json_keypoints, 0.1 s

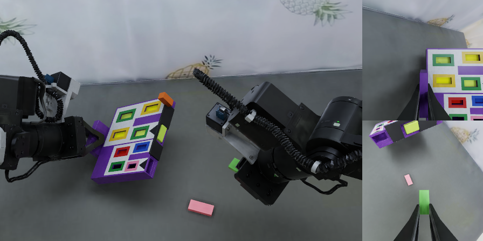R 189 -99 140, 39 23 -89, 73 -67 14, 18. L 320 154 58, 39 -65 -65, -28 -76 58, 12. Camera -183 35 808, 58 -4 -81, -7 -100 0
{"right": {"points": [142.6, -126.6, 246.6, 175.5, -86.1, 136.9, 203.0, -111.3, 142.4]}, "left": {"points": [272.7, 231.6, 136.8, 315.2, 141.8, 67.6, 324.3, 166.2, 48.9]}}

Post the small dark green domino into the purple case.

{"right": {"points": [146.1, -94.0, 260.1, 187.8, -63.9, 151.2, 202.7, -76.5, 155.2]}, "left": {"points": [272.7, 231.6, 136.8, 316.9, 146.3, 64.1, 322.6, 161.6, 52.5]}}
